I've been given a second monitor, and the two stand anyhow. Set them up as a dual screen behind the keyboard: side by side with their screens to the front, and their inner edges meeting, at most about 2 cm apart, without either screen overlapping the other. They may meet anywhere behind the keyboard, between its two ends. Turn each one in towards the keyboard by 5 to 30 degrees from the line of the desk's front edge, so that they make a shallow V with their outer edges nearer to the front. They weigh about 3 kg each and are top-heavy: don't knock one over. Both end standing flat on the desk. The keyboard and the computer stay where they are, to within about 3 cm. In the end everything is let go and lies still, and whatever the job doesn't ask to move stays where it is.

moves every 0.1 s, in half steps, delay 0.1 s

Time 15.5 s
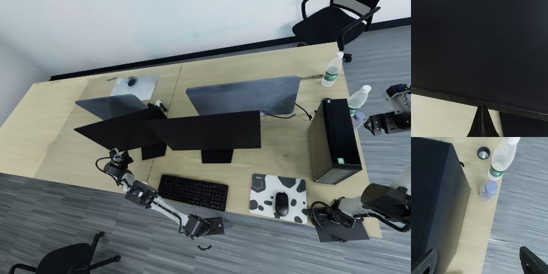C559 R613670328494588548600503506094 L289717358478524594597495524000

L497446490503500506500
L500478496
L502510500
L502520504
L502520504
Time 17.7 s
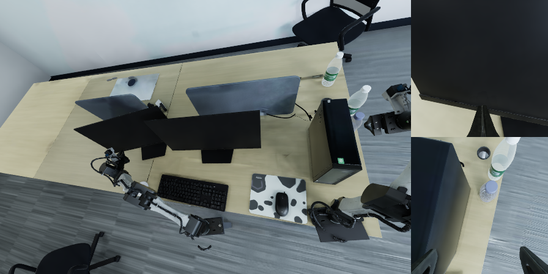C559 R613670328494587548600503507094 L290714355477525594597494525000

R467450511530474505500 L572428467510508517500
R455442511534470506500 L571382471517508528500
R449442511534470506500 L567372475519510532500
R439438510536470506500 L571386479519510530500
R431438509538468506500 L577412478515510526500
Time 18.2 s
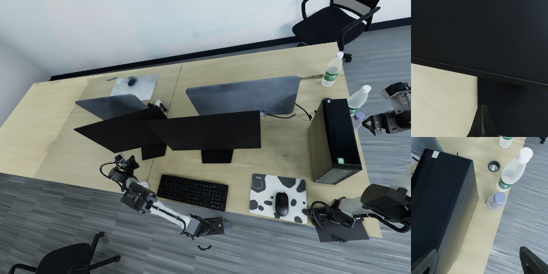C559 R609666330484581556598506519094 L305719347481529594597489523000

R428442511535468508500 L577432478512508519500
R420452512535466510500 L579434480512508519500
R410458517535464512500 L582428485514508522500
R412464517533466512500 L582426489514510522500
R408460516533466512494 L585424491514510522500
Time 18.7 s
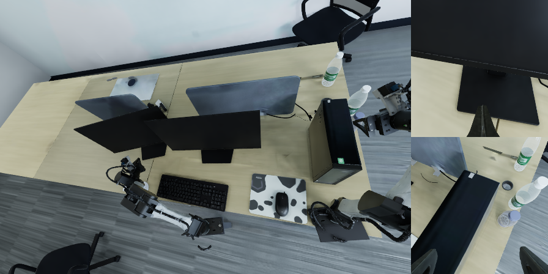C559 R599661331471571564594508534094 L319719341483528594597490521000

R404460516535466512494 L586428487514510520500
R408462514533468514500 L582434487512508519500
R404462514533468516500 L584438489512508519500
R400462516530468517500 L588440489512508517500
R404466514528470517500 L582444489512508517500
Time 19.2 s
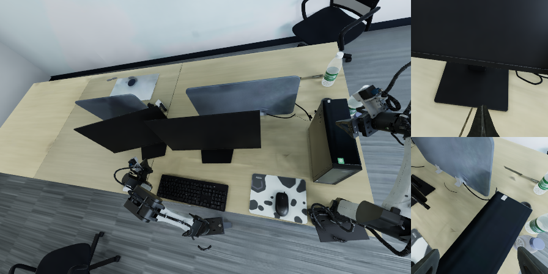C559 R583659334455561565585507552089 L336717338487527595598491516000

R402466512528470519492 L580446488512506517500
R402468512528470521492 L580448488512504517500
R404466510526470521500 L578452488512504515500
R402466512526470521500 L578452488512502515500
R402466512526468521500 L576452488512500515500
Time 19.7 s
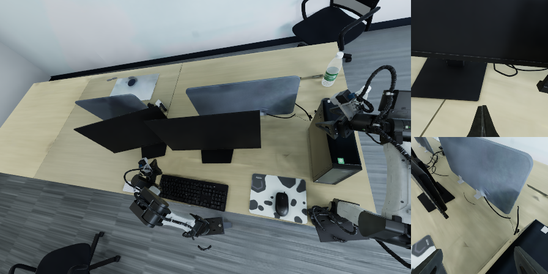C559 R566660336439550561574510567082 L353717335492527596599492510000

R405468508526470521500 L572454487511500513500
R405466506526468523493 L573456490511500513500
R403466506524468525493 L574460488511498511500
R409464504524468523500 L570464487511498511500
R409466502522468522500 L572466489511498509500
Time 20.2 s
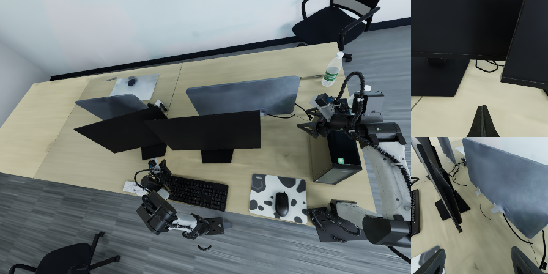C559 R549661339424539552560512579075 L370716332496526596600494505000

R411472505520466524500 L572464489513496509500
R415480507518466524500 L567464491513496509500
R417486509514466524493 L567464491513496509500
R421486508512466523493 L563464495513496509500
R425484502512466521500 L559468492513496507500
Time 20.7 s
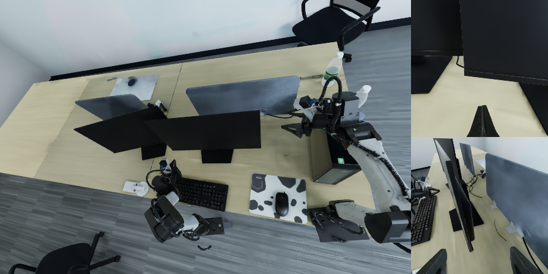C559 R534662341412527540544512589071 L387717331500526596600496501000

R446482498512474517500 L537468494512494505500
R456482495510476515500 L525468495512492505500
R460484494508478515500 L522466498514492505500
R460486494507478513500 L528470497512494505500
R465492492505478513500 L524470497512494505500
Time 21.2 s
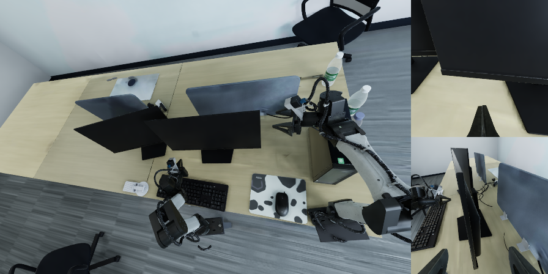C559 R525661343406519530532512594069 L397718330502527596600497499000

R469492491505480511500 L516466498514494505500
R473490491505482511500 L510468497514494503500
R473492489505484509500 L510470497514494503500
R475494489503484508500 L513468495514494503500
R475498491503484508500 L514466497514494503500
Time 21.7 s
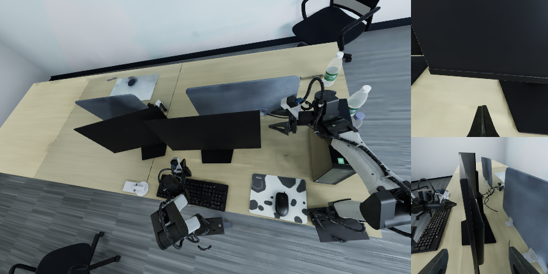C559 R521661343404515524525512596069 L401718330503527596600497498000

R479498492503486506500 L508464497514494503500
R483498490502488504500 L500464496514494503500
R485496488502490504500 L496466496514492503500
R487496489502490504500 L496468496514494503500
R487496489502490504500 L496468496514494503500
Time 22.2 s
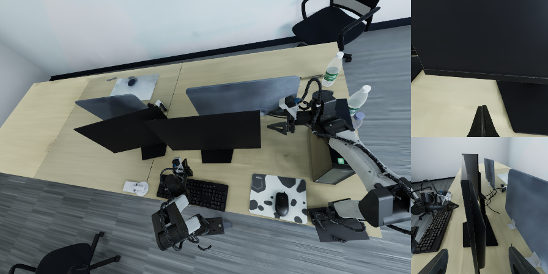C559 R520661344403513521523512597069 L403718331503527596600498498000

R489496489502490504500 L498466496514494503500
R491498491502492502500 L498470498512496503500
R495500493 L498476500510496503500
R496500498 L498490500
hold
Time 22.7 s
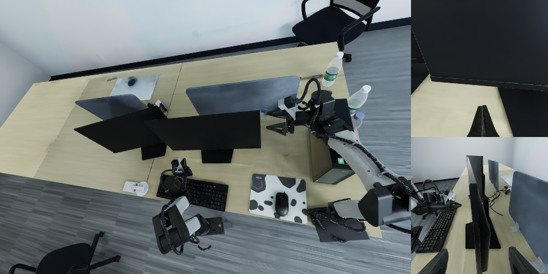C559 R518660342402511517519511598069 L403714330500521598600499500000

hold
hold
hold
hold
R480500502500496500489
R461500504500490500489
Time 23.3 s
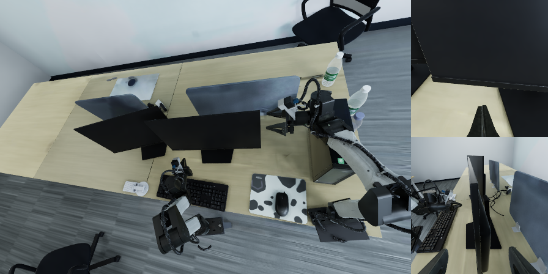C559 R518661342402511517518511598066 L403714330499521598600500501000

R451498507502488500494
R467486511504492500500
R475474509508496503481
R479468508510498503481
R477472508508498503490
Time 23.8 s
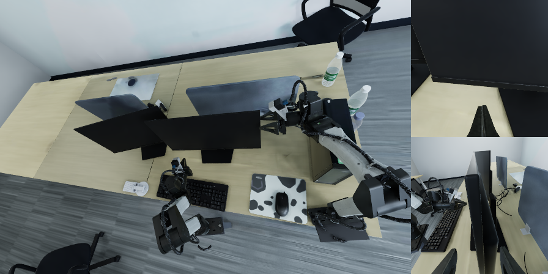C559 R511664342401512509511514598045 L403714330500521598600500501000

R479476510506498503500
R483478512
R483476512506502501500
R483476512506502501500
R483476512506502501500
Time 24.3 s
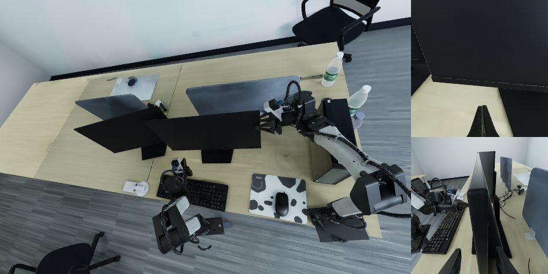C559 R506664342401512505507514599040 L403714330500521598600500501000

R491480513506504501461
R497482514504506500461
R499480512504506500485
R497480506500502502492
R497480506500502502492
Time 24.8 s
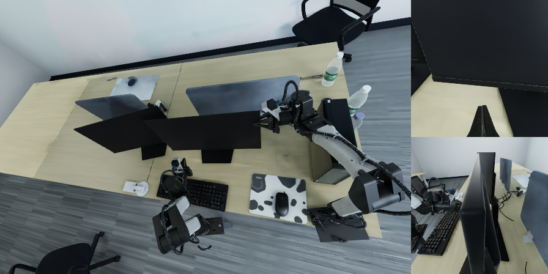C559 R505663343401512506507511599009 L403714330500521598600500501000

R498480504498502502492
R497480506
R497480506
R498480504
R498480504
R498482504
R498482504
R498482502
R500484502
R500484500
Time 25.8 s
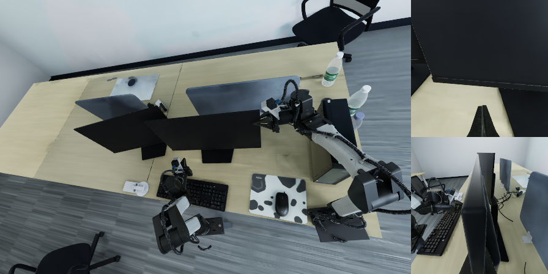C559 R505663344401512506507510599009 L403714330500521598600500501000

R500486498
R500486498
R500488498
R500488498
R502488498
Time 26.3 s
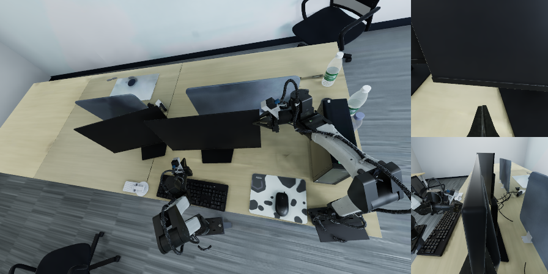C559 R504662344401512506508511599009 L403714330500521598600500501000

R502490498
R502490498
R502492496
R502492496
R502492496
